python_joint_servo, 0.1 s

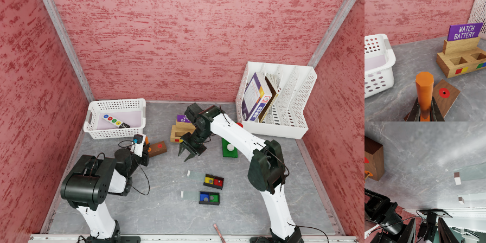R joints 38 128 120 -74 -32 77, 312 49 130, -23 47 -85, -64 -73 -23, 33. L joints -7 101 20 67 15 4, 393 216 88, 90 -37 -24, -38 -92 -1, 12. Camera -128 71 884, 64 -2 -77, 0 -100 2
right.servo_j([0.660, 2.241, 2.088, -1.296, -0.565, 1.349])
right.gripper.move(0.033)
left.servo_j([-0.121, 1.762, 0.354, 1.169, 0.269, 0.068])
left.gripper.move(0.012)

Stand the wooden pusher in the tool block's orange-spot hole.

left.servo_j([-0.118, 1.809, 0.346, 1.216, 0.281, 0.065])
left.gripper.move(0.000)
